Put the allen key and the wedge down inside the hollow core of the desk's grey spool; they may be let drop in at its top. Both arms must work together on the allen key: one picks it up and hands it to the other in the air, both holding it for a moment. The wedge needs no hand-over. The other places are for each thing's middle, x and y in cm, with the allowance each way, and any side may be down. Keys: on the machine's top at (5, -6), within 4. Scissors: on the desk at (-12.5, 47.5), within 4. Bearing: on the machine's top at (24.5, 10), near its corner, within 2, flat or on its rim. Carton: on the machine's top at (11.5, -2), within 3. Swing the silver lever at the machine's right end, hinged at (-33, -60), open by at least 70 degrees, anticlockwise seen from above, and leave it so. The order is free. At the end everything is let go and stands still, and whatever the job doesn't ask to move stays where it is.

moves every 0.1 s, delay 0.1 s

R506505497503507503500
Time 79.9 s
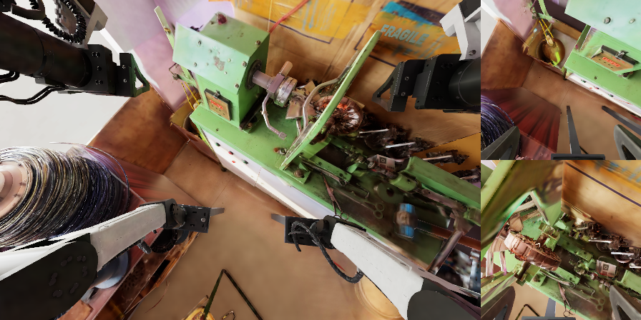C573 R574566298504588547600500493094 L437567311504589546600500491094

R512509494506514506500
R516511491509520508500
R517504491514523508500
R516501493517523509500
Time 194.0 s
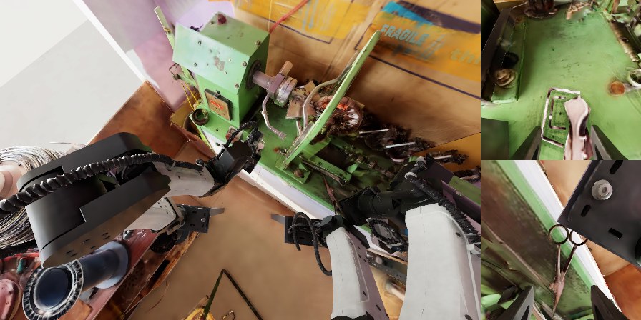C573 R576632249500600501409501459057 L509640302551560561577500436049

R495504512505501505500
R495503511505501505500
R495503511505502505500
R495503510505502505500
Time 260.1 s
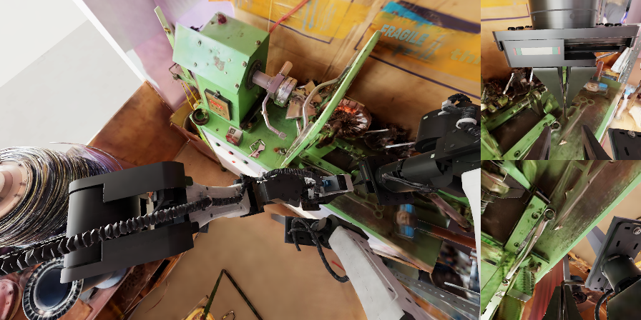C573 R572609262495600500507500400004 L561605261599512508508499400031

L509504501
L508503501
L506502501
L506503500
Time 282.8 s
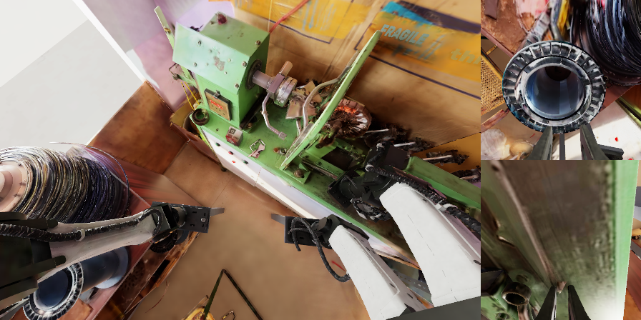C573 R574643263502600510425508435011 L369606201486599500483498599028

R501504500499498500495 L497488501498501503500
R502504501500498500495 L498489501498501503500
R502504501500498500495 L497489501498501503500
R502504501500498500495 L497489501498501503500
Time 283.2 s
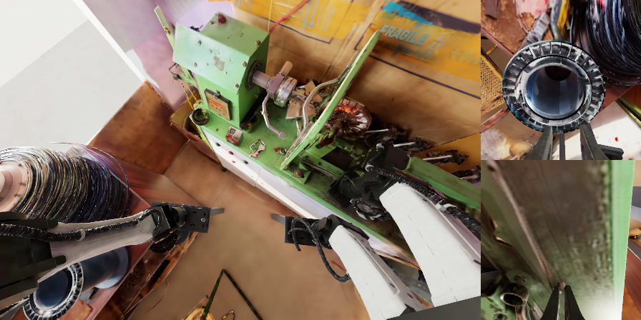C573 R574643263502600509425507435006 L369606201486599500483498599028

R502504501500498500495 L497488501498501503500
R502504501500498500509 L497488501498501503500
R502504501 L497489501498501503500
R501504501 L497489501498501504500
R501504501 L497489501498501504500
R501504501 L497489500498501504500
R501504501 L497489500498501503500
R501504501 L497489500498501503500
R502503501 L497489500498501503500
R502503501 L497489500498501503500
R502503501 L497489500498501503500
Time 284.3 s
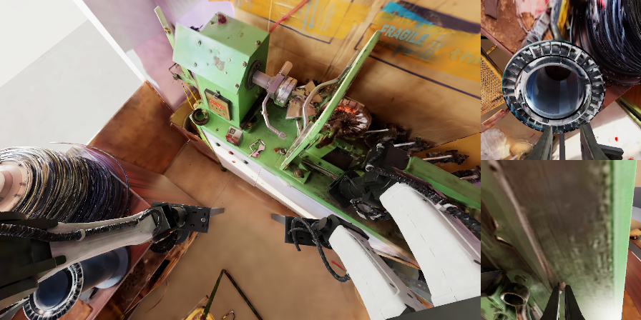C573 R574643263502600510425507434006 L369606201486599500483498599028

R501503501 L497490501498501503500
R502503501 L499492501
R501503501 L500495501
R501503501 L500498500
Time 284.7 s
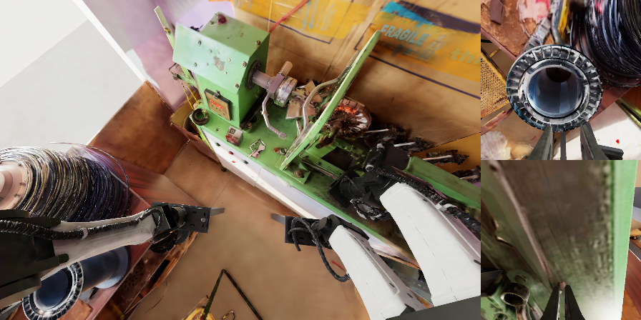C573 R574643263501600510425507434006 L369604201484599498484499599028

R501503501
R501503501
R501497499
R500490498
R499483497
R498477495
R499480496
R499486496
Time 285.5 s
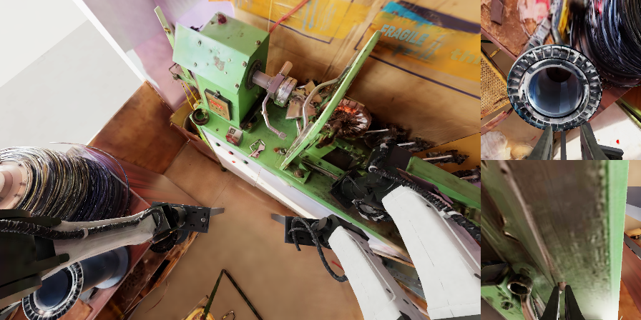C573 R574640263503599512425510434006 L369604201484599498484499599028

R498492495497499501500
R499493497
R500493499
R500492500
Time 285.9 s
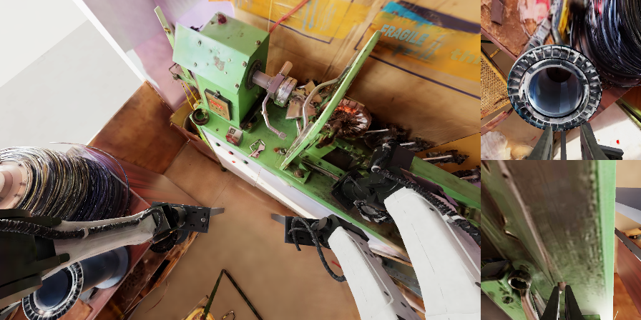C573 R574639262502599510425508434006 L369603201484599498484499599028

R500492500
R500493500
R501493500
R501493500
R501493500
R500493500
R500493500
R497486503502495500500 L500499515500504499500
R493479505504490500500 L499498530500508498500
R490473508506486499500 L500497543500511497500
R489477507505487500500 L504501535501507496500
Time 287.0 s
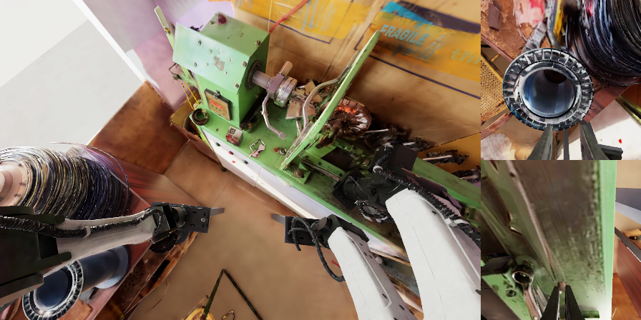C573 R574637263503599513427511432006 L367602206482598498491501600028

R486479505505486502500 L508505533502506495500
R484478505505485502500 L510509535502505493500
R482474508507483502500 L511510542502507492500
R484477508506486503500 L510509535502505493500
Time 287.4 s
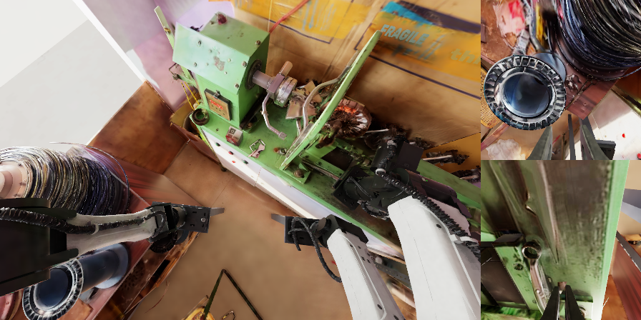C573 R572632264504598518436516425006 L366599218483598499502501600028

R483479505506486503500 L511509534502505493506
R481479504506484503500 L511509535502505493506
R478476506507482502500 L511509541501507493500
R482478506506485502500 L511509533501505494500
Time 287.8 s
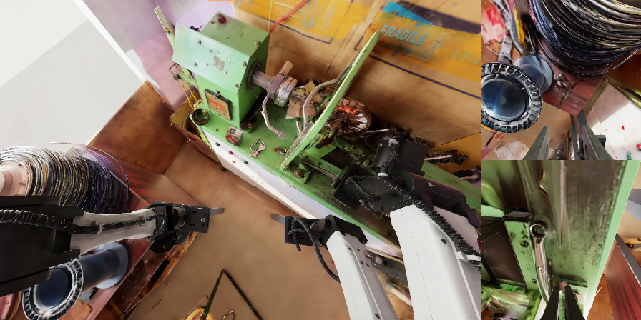C573 R568627266502597524448522418006 L366598232485599502516501599033

R481479504506485502500 L512509531501505494500
R480479503506484502500 L512509533501505494500
R478477503508482502500 L512509540501507493500
R482480503506485502500 L511509532501505494500
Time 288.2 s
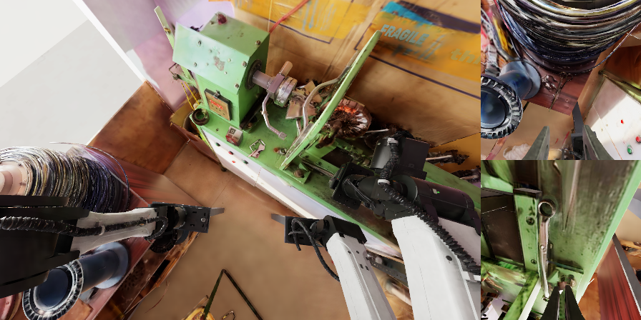C573 R564623267500596529459526413006 L367598245487599504526500596033

R481481502506485502500 L512508530500505494500
R479480502506484502500 L511507532500505494500
R477477502508482501500 L511507539500507494500
R482479502507486502500 L508506531500505495500
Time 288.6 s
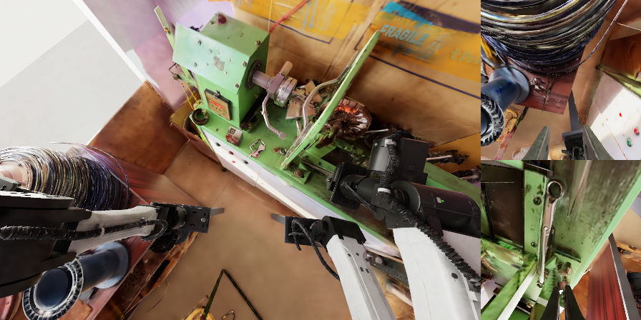C573 R561620267497595532470530410006 L370598254489599505535499594033

R481480501506485502500 L506505530500504496506
R480481500506484502500 L505506533500505496506
R477479500508481501500 L506507540499507495500
R481481500507485502500 L505509531499505495500
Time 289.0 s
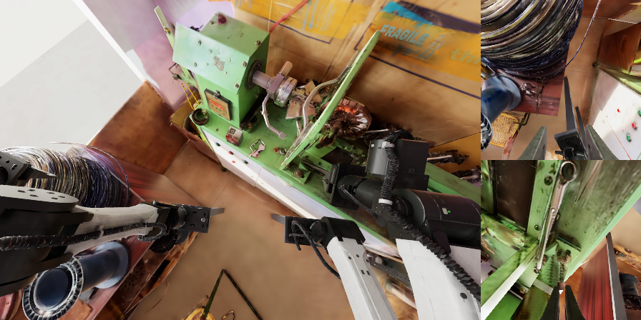C573 R557617267494593536482534408006 L372597266489599507545499589039

R481480499507485502500 L505511530498505495500
R480480498507484502500 L506511532498505495500
R477479498508482501500 L506510539498507496500
R481481499507485502500 L505510531498505496500
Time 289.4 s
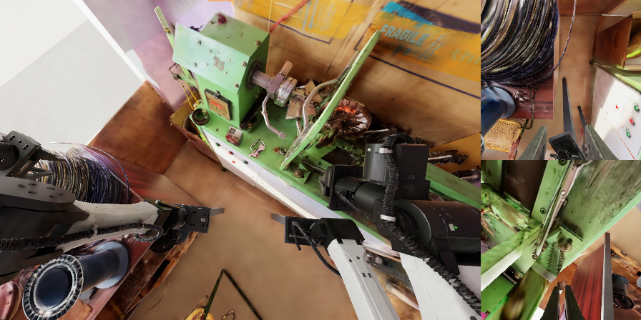C573 R553614267490591539495539408006 L374596278490599508555498584039

R482481498507486502500 L505511529498505496500
R482480498507485502500 L505511532498505496500
R478479497508482501500 L506511539498507496500
R482481497507485502500 L506512531498505496500
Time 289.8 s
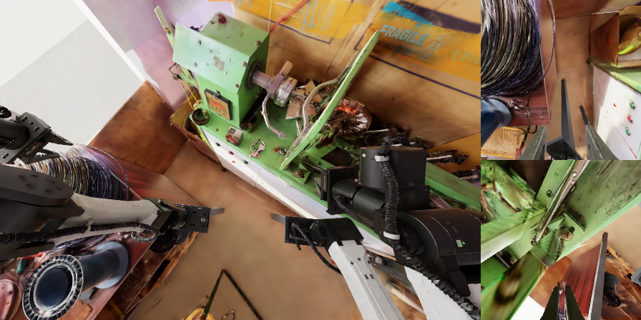C573 R548611266485590541507543410006 L377596289491599510563498578039

R482481496507485502500 L507513530497505497500
R482481496508484502500 L508512532497505497500
R479479495509481502500 L507512537498506498500
R476477494510478502500 L509514539498508498500
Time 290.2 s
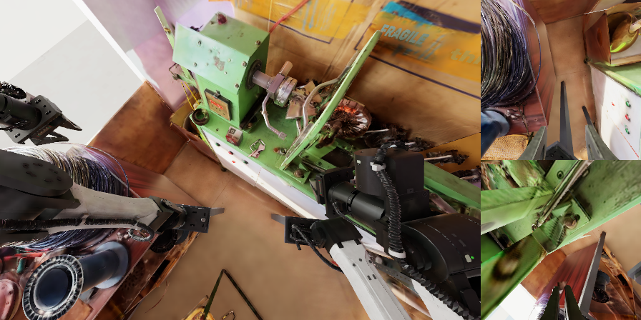C573 R544609265480588543519547414006 L380596301492599511571498571039

R473475492511476502500 L508515537497507498500
R471474491512474502500 L507514538497507499500
R471474490513474502500 L507515538497507499500
R473473491513475502500 L508516536497506499500
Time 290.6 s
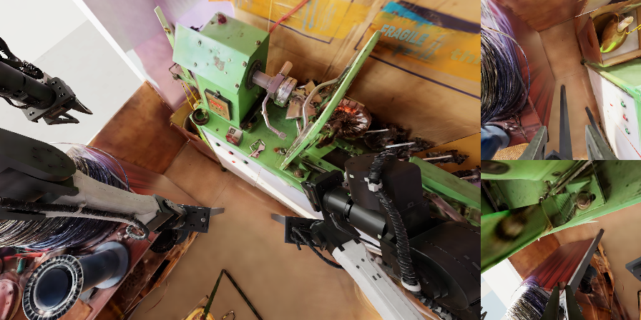C573 R536605262468585542539552424006 L383596314492599513579498562039

R474473493514476502500 L508516535497506499500
R474471494515476503500 L504515523497503499500
R472471495516476504500 L501516510496500498500
R470469495517476505500 L498516501496498498500
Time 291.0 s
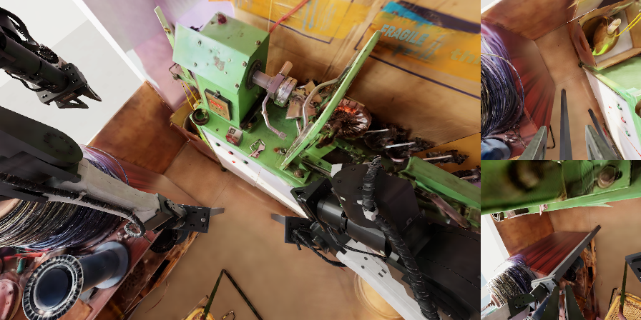C573 R529602257458583538558556441006 L387596324492598515584499554039

R467468496518476506500 L497515500496498498500
R465467496518477508500 L497515500496497498500
R464466496518477508500 L497515500496497498500
R461466495517477509500 L497515499496497498500
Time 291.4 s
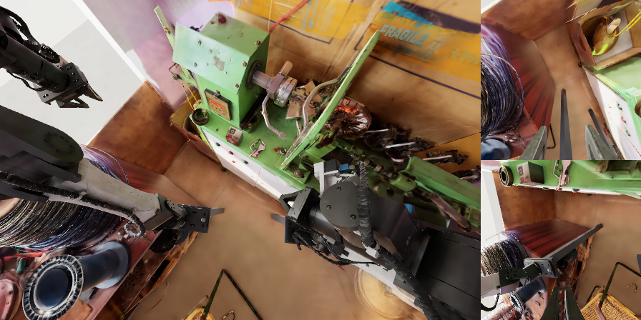C573 R520598253447578533570562465006 L387596324492598515584499554039

R458466494517477509500 L497515499496497498500
R454468493517477509500 L497515499496497498500
R451467491517477510500 L497515499496497498500
R449466490517478511500 L497515500496498498500
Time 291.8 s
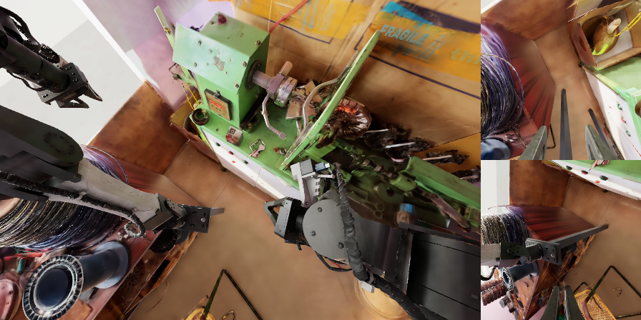C573 R510595249439574527575566490006 L387597324491598515584499554039

R447465489518478512500 L497515500496498498500
R457467493515484512500 L498512500497499498500
R456467492514485513500 L499507499
R454467490514485513500 L499506499
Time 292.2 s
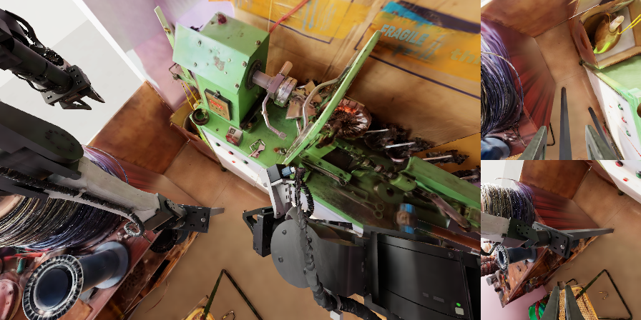C573 R498593244432570521573567515006 L386599325492599513583499555039

R456468489513485513500 L499506500
R453469487514485513500 L499506500
R450468486514484514500 L500506500
R451468485514485514500 L500506500
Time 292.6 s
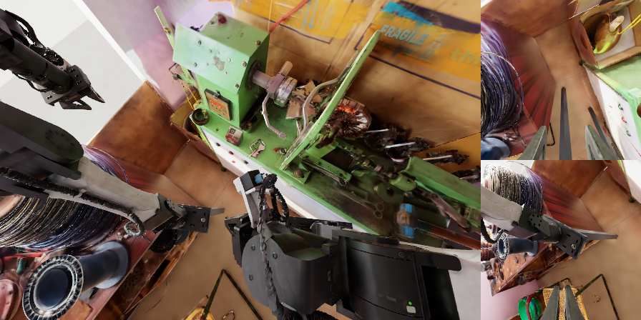C573 R488593241429568517570565530006 L386599325492599513583499555039

R449467485514485514500 L499506500
R448468483514485514500 L499506500
R448467482514485515500 L499506500
R446468481514485516500 L500506500
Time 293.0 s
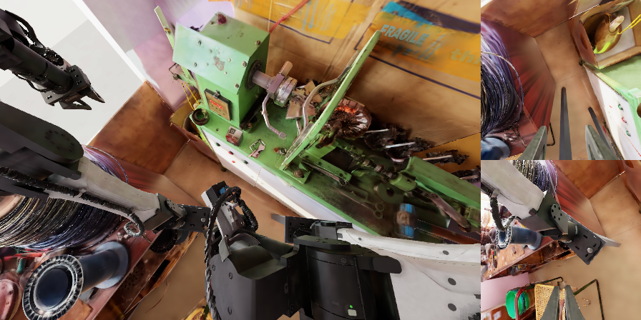C573 R476594236426566513563562547006 L386599325492599513583499555039

R445470480514485516500 L500506500
R444469479514485516500 L500505500
R444469479514486516500 L499505500
R444470478514486516500 L499505499
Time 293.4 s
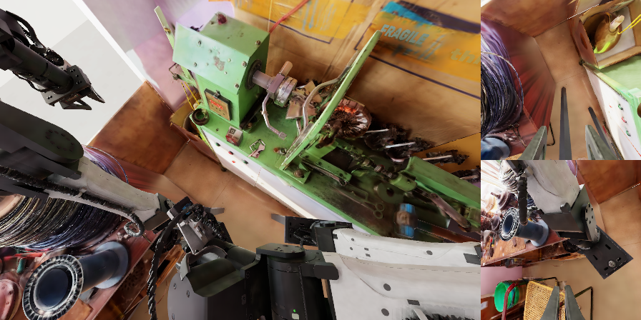C573 R463595230422562509553557562006 L386599325492599513583499555039

R443471478514486516500 L499505499
R457471483511489515500 L500505500
R457471483511489515500 L500505500
R454472481511488516500 L500504500
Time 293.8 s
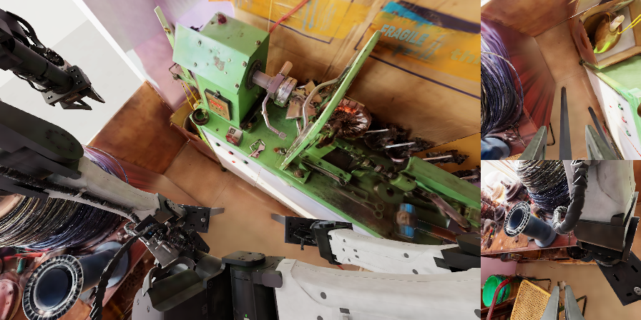C573 R452596226419559506543552574006 L386599325492599513583499555039

R446475477513487515500 L500505500
R458476481510490514500 L500504500
R458475480510489514500 L500504500
R455474480511488515500 L500505500
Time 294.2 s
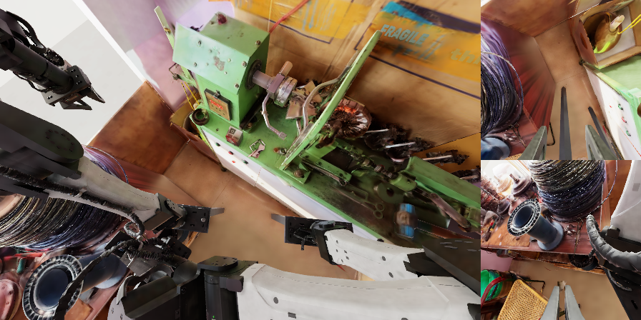C573 R441598221417556503534545583006 L386599325492599513583499555039

R446477476512487515500 L500504500
R458478479509489514500 L500505500
R459479478510488514500 L499505499
R456478476510487515500 L499505499
